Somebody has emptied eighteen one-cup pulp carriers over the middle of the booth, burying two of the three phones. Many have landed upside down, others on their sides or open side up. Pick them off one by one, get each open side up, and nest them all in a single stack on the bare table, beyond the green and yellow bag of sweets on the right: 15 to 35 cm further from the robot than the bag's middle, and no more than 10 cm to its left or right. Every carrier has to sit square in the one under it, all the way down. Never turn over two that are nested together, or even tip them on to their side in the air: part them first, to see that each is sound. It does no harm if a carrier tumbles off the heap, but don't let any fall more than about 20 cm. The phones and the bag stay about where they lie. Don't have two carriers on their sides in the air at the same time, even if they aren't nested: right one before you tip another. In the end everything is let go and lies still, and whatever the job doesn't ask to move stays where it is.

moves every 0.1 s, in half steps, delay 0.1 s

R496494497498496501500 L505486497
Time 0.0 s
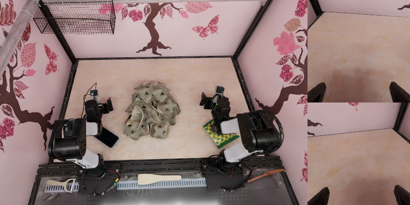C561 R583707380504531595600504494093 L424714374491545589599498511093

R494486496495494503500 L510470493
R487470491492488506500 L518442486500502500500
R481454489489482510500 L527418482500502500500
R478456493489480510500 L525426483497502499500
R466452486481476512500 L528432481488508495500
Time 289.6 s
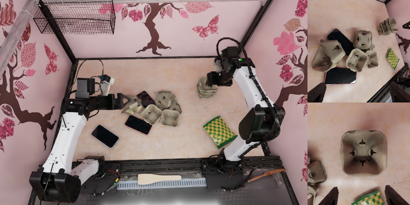C561 R579684381493595532600506506066 L465671348562564545578444473092

R448508473499486494494
R431506466502482490494
R429502462505482488494
R431496461507482487494
R434494464510484488494
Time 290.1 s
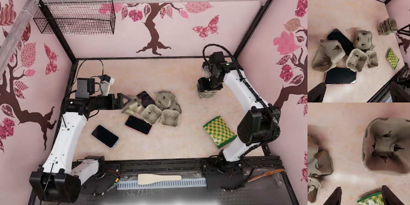C561 R566689375491596527598504520056 L465671348562564545578444473092

R435498466509484487494
R459494476508492489494
R459496476509492491494
R453498474511490490494
R442502466510486488494
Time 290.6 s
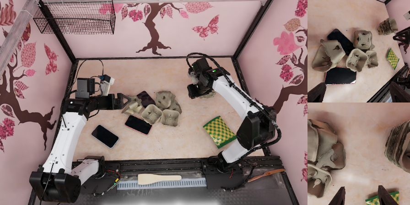C561 R553692368492596527594498533045 L465671348562564545578444473092

R453494474509490491494
R455494478512492492494
R452498477511492490494
R442504469512488487494
R454502476509490491494
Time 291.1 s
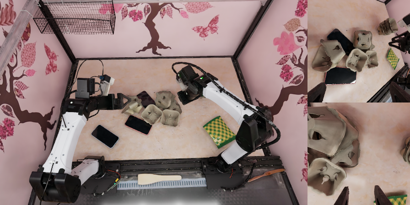C561 R540694362493596528589493545034 L465671348562564545578444473092

R456508480509490491495
R453514479510490488500
R439522473509486487500
R452520477507490487500
R455516482508492489500
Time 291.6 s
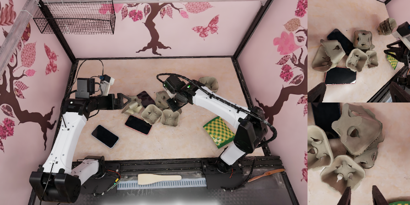C561 R526696354493595530581488557029 L465671348562564545578444473092

R452510484512492489500
R435510479515488490500
R444504483512490494500
R447498493513492495500
R453492499514494497500
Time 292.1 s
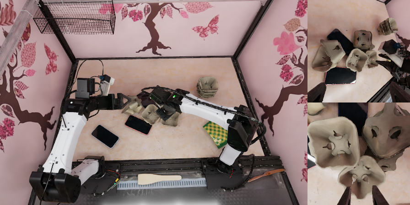C561 R515701347495595530573483567029 L465671348562564545578444473092

R451492500516492496500
R454494494514492497500
R462494497513494498500
R473490505513498498500
R477488507513500498500
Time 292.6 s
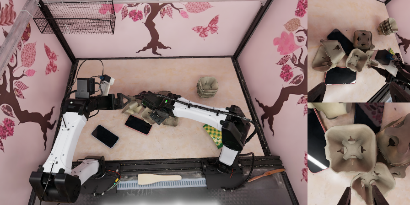C561 R507703344494594533567480571029 L465671348562564545578444473092

R479490506513500498500
R479490506511500499500
R478490505511500499500
R479490506511500499500
R480490506511500499500
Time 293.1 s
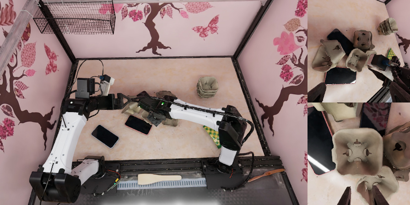C561 R504704343493594534565478573029 L465671348562564545578444473092

R486488507511500499500
R490488512509502500500
R493486513509504500500
R493486513509504500500
R493486513509504500500
R495486512508504498500
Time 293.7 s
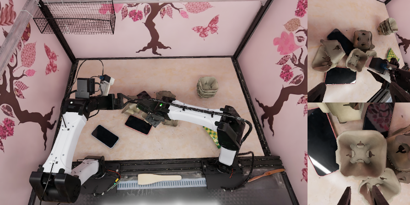C561 R502704342493593535564477574029 L465671348562564545578444473092

R496490509508502498500
R500494504
R505500502
R504500500
R504502498
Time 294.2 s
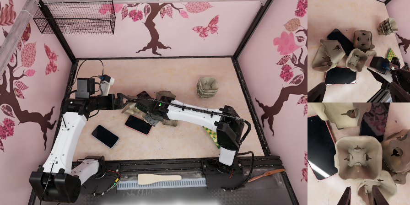C561 R501702344493592539564474572029 L465671348562564545578444473092

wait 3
R497510504
R495518507499500503500
R488542520502498504500
R483558529504498507500
R488558524503496505500
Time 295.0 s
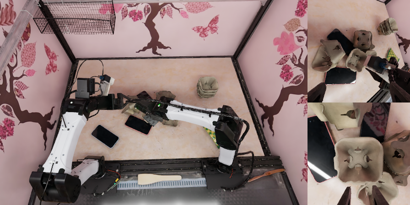C561 R500705344493592539564474572029 L465671348562564545578444473092

R490556525
R489544526501498506500
R488540524501498506500
R492540520
R496536513
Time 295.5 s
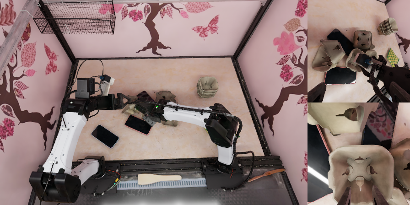C561 R499714348492591541565474571029 L465671348562564545578444473092

R497532511
R498528510
R498530510
R499526507
R501528506
